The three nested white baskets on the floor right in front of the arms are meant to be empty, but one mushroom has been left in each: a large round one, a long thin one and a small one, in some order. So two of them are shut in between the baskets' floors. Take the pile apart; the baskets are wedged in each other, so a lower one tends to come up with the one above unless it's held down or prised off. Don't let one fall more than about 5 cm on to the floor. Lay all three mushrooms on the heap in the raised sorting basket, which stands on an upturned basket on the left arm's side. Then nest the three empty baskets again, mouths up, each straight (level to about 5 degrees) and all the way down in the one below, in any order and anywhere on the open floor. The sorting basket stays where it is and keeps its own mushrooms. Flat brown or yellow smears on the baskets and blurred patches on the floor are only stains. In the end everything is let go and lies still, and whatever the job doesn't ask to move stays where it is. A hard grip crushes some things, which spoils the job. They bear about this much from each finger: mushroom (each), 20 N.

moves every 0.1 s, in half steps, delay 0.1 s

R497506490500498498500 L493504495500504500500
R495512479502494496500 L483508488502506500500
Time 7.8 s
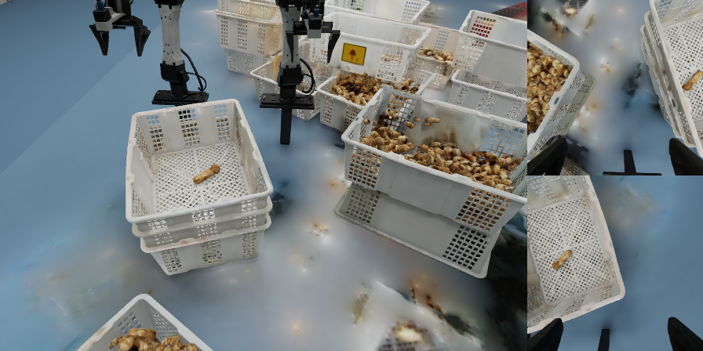C543 R399603484496587451400500507094 L529605475498588452400502506094

R488530450503486490490 L461522471504516499494
R483544425504480482490 L439534454508524497494
R475562398501472474484 L411550436511532495491
R471568379496466469489 L394562428511538493494
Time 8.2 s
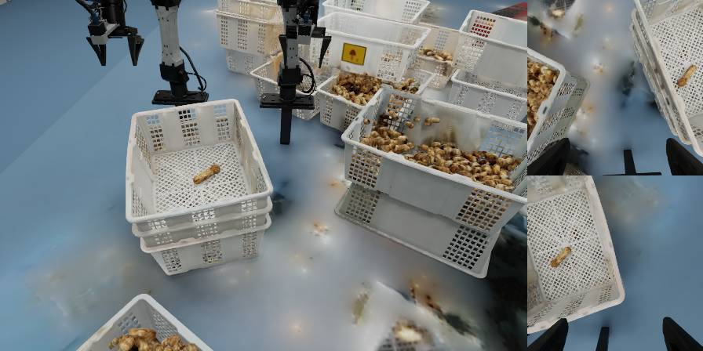C543 R395613476505591459400506503080 L520609470493590457402501519087

R466570375486462466484 L378568432511540493490
R465568377480462465489 L369570437509540493493
R467560395474466466487 L363572452507538491490
R472552406472468468492 L360574462507538491493
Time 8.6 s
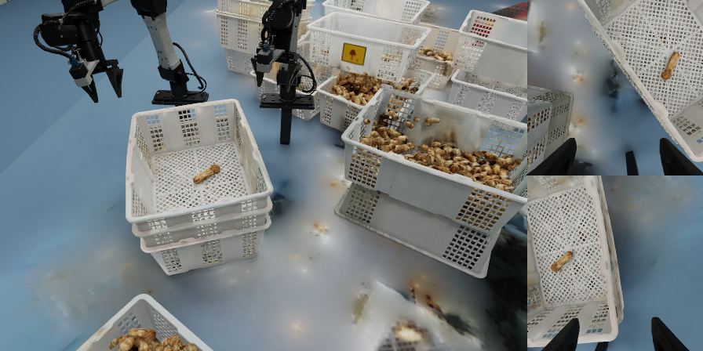C543 R387630459525589463403523490061 L497622462486593467410502544075

R483530429473474474493 L358574478505538491491
R491510444476480481500 L358576488505536491494
R503490464479486487500 L361578500503534490492
R507480477483490490500 L364580509503534490494
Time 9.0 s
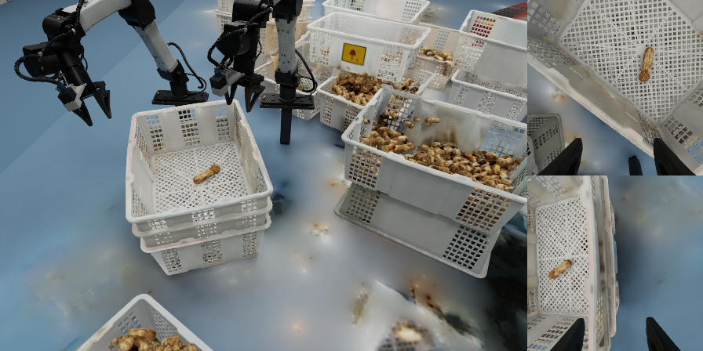C543 R384638452536584460407531480055 L473635461484596477424503564064

R506480485487492490500 L390594506501526492495
R504482486491494491500 L419608502501518494500
R504484488493496493500 L457618492499506496500
R505488491495498491500 L477622487
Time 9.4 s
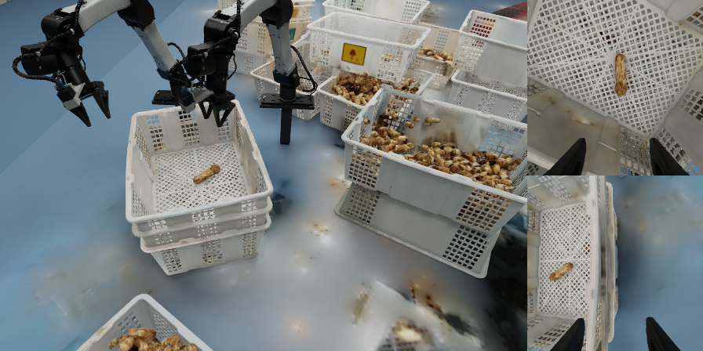C543 R384636450537582457407530477055 L459651464485597482433504575059

R506494497497498492500 L484616484
R504496499499498494500 L484610482494498501500
R504498502 L484586482494500501500
R504498502 L486564484494500501500
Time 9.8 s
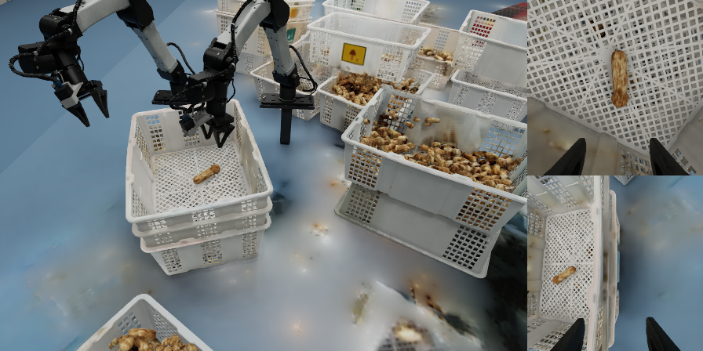C543 R384636449540580456409532475055 L458668463486597482433504575059

R504500502 L487536488
R501500504 L491520495
L494514499
L498516504
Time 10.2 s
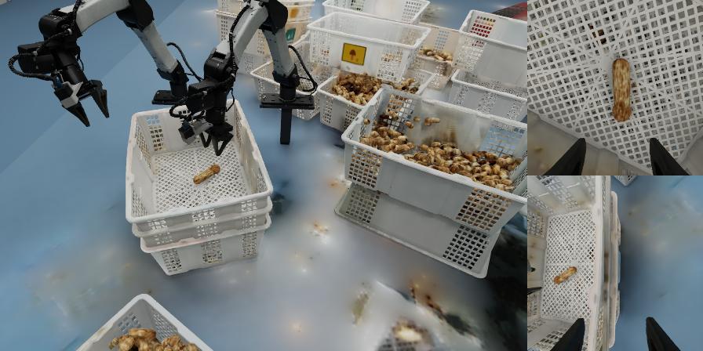C543 R384635449541580456409533475055 L457671461484596479433505574059

L501516508
L501516508
L501516508
L503514506
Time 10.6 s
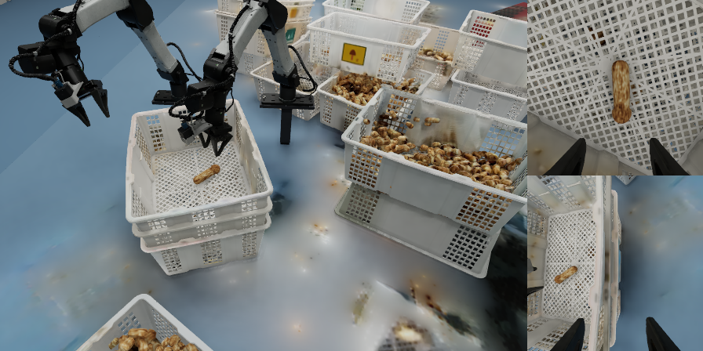C543 R384635449541580456409533475055 L456672461484596479434506575059

L503508504
hold
hold
hold
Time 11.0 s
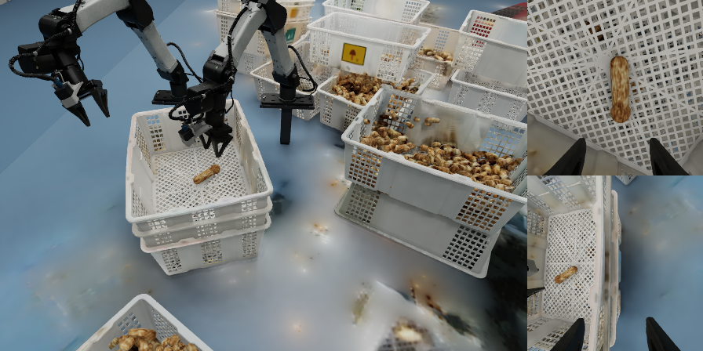C543 R384635449541580456409533475055 L457673462486597480434506575059

L495510495
L491522493500498502500
L485544488
L480558483
L476564483500498502500
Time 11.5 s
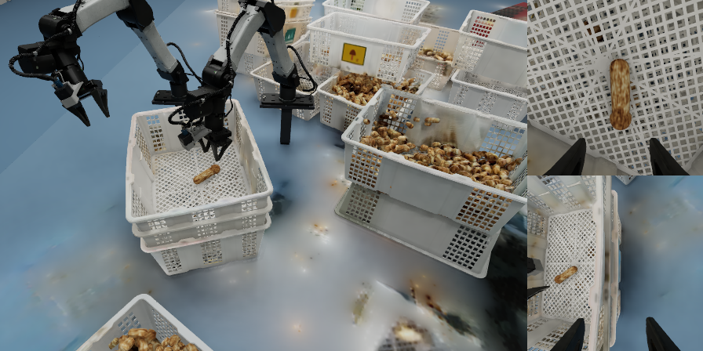C543 R384635449541580456409533475055 L456679461486597480433505574059

L474564481500496502500
L475550479
L477538477495498505500
L477522473493498507495
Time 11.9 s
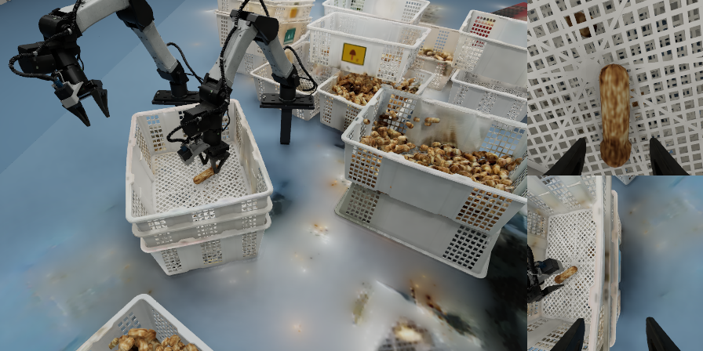C543 R384635449541580456409533475055 L454691460488598483432504573059

L479512473493498507495
L481510477495500505495
L484510480496500503495
L484500482496500503495
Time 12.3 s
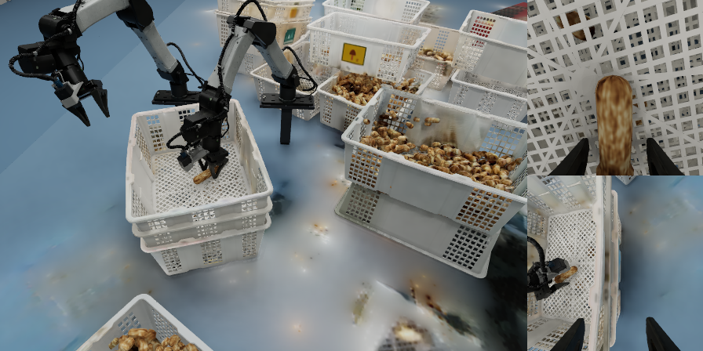C543 R384635449541580456409533475055 L453694459487597482432504573052

L486500480496500503495
L488500480496500503495
L488500480496500503495
L491500479496498503495
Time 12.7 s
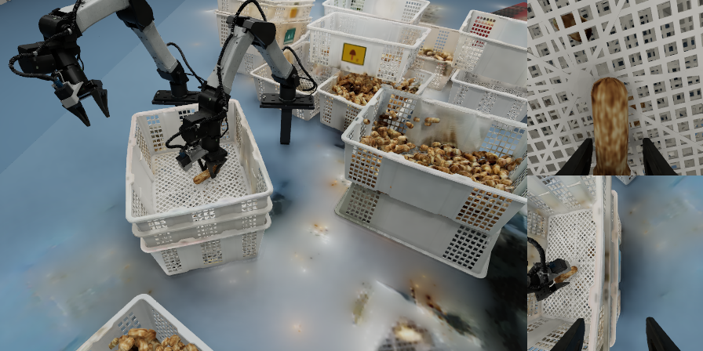C543 R384635449541580456409533475055 L452694460486597482432504573045

L491500479496498503495
L493500479496498503495
L494500485496500503495
L496500487496500503495
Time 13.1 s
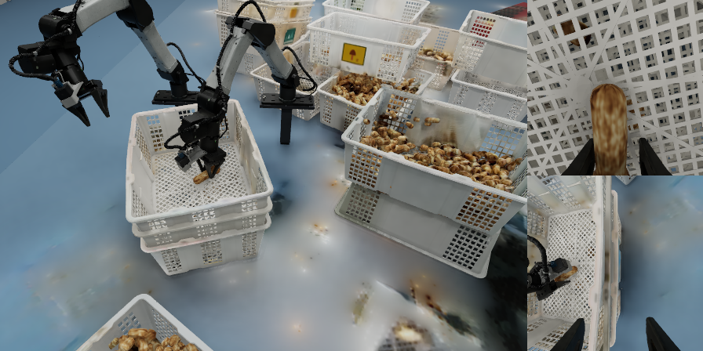C543 R384635449541580456409533475055 L451694459486597482432504573038

L496500487496500501495
L497500490496500501495
L497500492498500502495
L499500494498500502495
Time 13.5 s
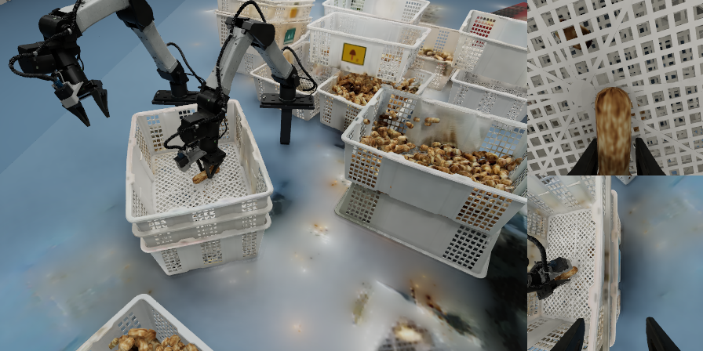C543 R384635449541580456409533475055 L451694458485597481432504573032

L499500496498500500495
L501490496500500500495
L500480498500500500495
L502458498500500500495
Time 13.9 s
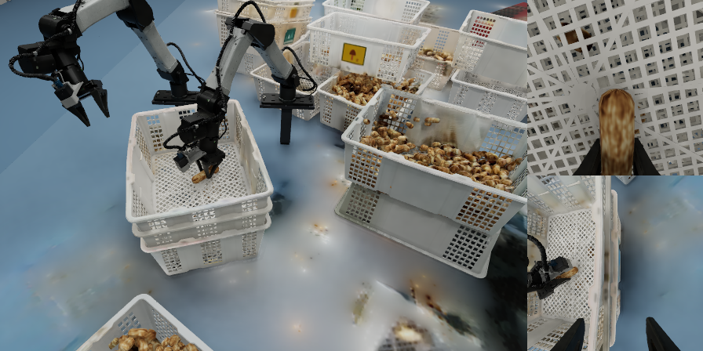C543 R384635449541580456409533475055 L450694457485597480432505573026

L504436501500500500495
L513398506500500500495
L523364513502500498495
L530330516500500500495
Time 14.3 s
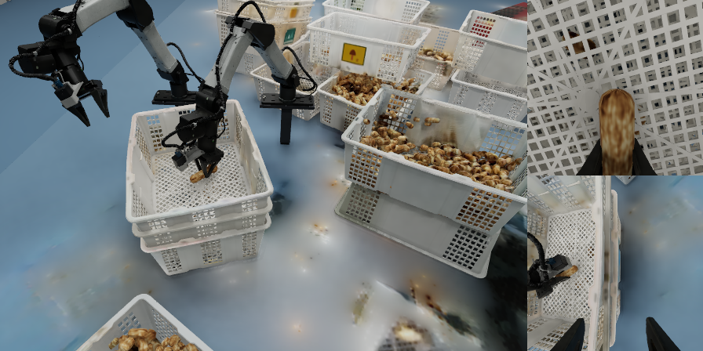C543 R384635449541580456409533475055 L450690457486597480432505573023

L535308513500500502508
L540308517
L547320526
L547342538507504495500
